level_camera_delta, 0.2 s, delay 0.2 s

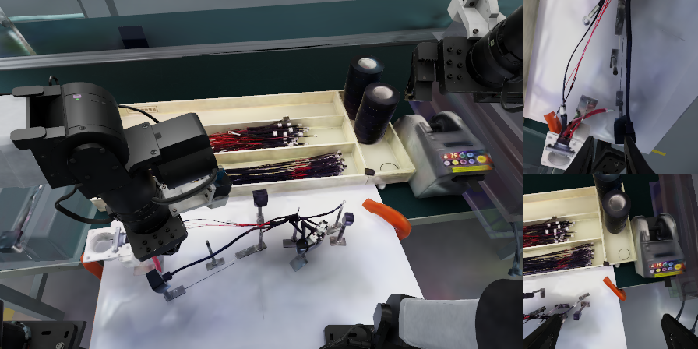R 255 278 343, 2 87 49, 100 0 -3, 95. L -143 438 197, 3 100 4, 51 1 -86, 29. Camera 596, 0 81 59, 100 0 0

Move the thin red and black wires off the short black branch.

L515515496500501499499
